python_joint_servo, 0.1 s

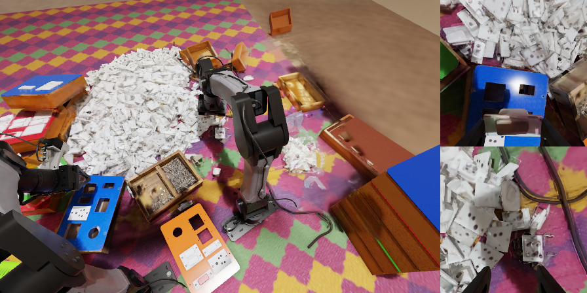R joints -12 98 77 -47 6 23, 385 -289 117, 34 -17 -92, -58 -81 -7, 51. L joints 13 93 79 -62 24 35, 347 211 148, 29 -33 -90, -45 -88 18, 57. Camera -108 3 707, 47 -32 -82, -55 -83 0
right.servo_j([-0.204, 1.704, 1.343, -0.820, 0.109, 0.402])
right.gripper.move(0.051)
left.servo_j([0.225, 1.628, 1.377, -1.075, 0.417, 0.612])
left.gripper.move(0.057)

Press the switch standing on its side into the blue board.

right.servo_j([-0.245, 1.783, 1.362, -0.917, 0.088, 0.331])
right.gripper.move(0.052)
left.servo_j([0.282, 1.616, 1.295, -1.001, 0.409, 0.794])
left.gripper.move(0.043)
